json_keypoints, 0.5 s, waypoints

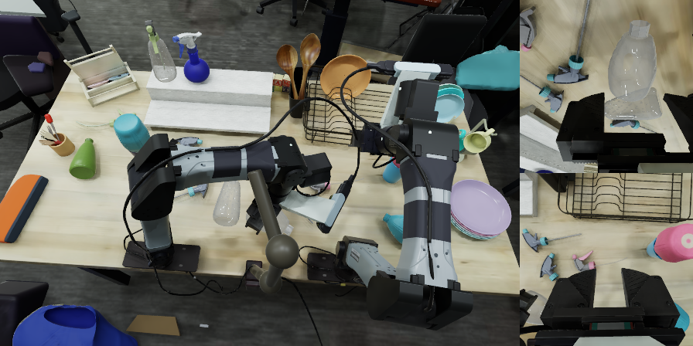R 256 -265 261, 58 1 -81, 1 -100 0, 39. L 127 -31 110, 7 12 -99, -87 49 -1, 92. Camera -186 -20 849, 49 2 -87, 7 -100 1
{"right": {"points": [185.8, -266.2, 358.6, 255.3, -235.6, 261.2, 256.1, -294.4, 261.0]}, "left": {"points": [118.6, -44.5, 229.2, 78.3, -3.4, 110.0, 176.1, -57.8, 110.7]}}

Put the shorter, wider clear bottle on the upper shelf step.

{"right": {"points": [185.9, -266.2, 358.7, 255.3, -235.2, 261.2, 256.0, -294.8, 261.0]}, "left": {"points": [123.6, -50.3, 199.5, 84.8, -18.5, 76.8, 182.1, -75.5, 83.2]}}
